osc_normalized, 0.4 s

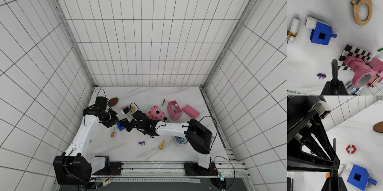R 248 210 168, 29 88 -37, 84 -42 -34, 11. L 257 242 174, 30 -34 -89, 76 -48 44, 11. Camera -119 57 882, 64 1 -76, 0 -100 0

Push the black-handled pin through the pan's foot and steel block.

[-0.006, 0.001, -0.002, -0.002, -0.004, -0.007, 1.00, 0.002, 0.000, 0.001, 0.000, 0.000, 0.000, 0.44]
